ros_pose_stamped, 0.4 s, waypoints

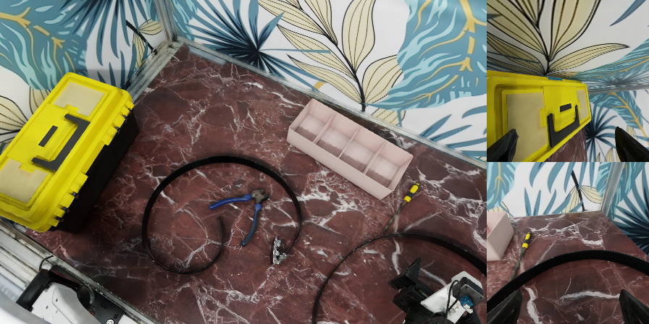R 385 -326 103, 91 -23 -33, -23 -97 5, 93. L 117 473 268, 67 63 -39, 54 -4 84, 93. Camera 166 -20 748, 36 21 -91, 48 -88 -1
right_pose: {position: {x: 0.3854, y: -0.3257, z: 0.1031}, orientation: {x: 0.812, y: -0.081, z: 0.572, w: 0.087}}
right_gripper: {position: 0.0928}
left_pose: {position: {x: 0.1170, y: 0.4730, z: 0.2676}, orientation: {x: 0.480, y: 0.683, z: 0.539, w: 0.110}}
left_gripper: {position: 0.0928}

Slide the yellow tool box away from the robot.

left_pose: {position: {x: 0.0860, y: 0.4665, z: 0.2650}, orientation: {x: 0.352, y: 0.752, z: 0.530, w: 0.172}}
